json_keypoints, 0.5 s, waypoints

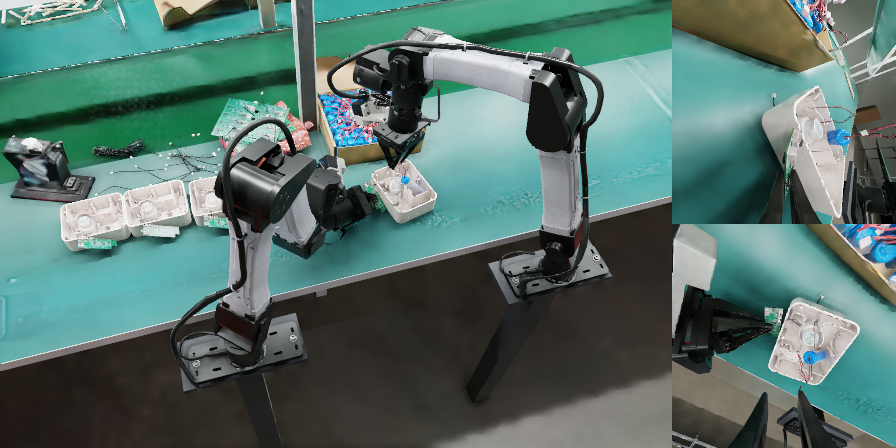R 255 -56 139, -9 8 -99, 52 -84 -11, 23. L 251 -8 32, 41 -81 -41, -30 -55 78, 4. Camera -443 269 1004, 55 -16 -82, -27 -96 0
{"right": {"points": [266.2, -65.1, 257.8, 243.7, -37.9, 141.1, 266.1, -74.0, 136.2]}, "left": {"points": [201.7, 89.0, 81.6, 247.7, -15.1, 41.5, 254.9, -1.8, 22.6]}}

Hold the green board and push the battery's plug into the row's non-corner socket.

{"right": {"points": [265.9, -65.8, 257.7, 243.8, -38.9, 141.0, 265.6, -74.1, 136.2]}, "left": {"points": [202.7, 89.8, 87.7, 248.5, -13.6, 46.3, 254.6, -2.7, 30.7]}}
